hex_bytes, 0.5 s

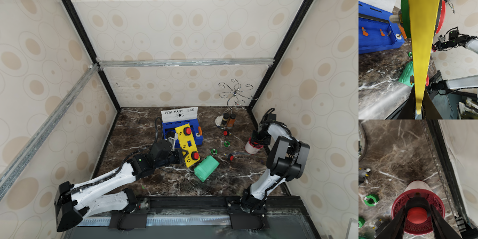R 489 790 479, 10 97 22, 92 -1 -39, 44. L 26 640 327, 73 50 47, 66 -68 -30, 8. Camera 883, -1 76 65, 100 1 0

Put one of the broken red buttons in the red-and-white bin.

8068027FC8068017FA699800800800800800800FFF
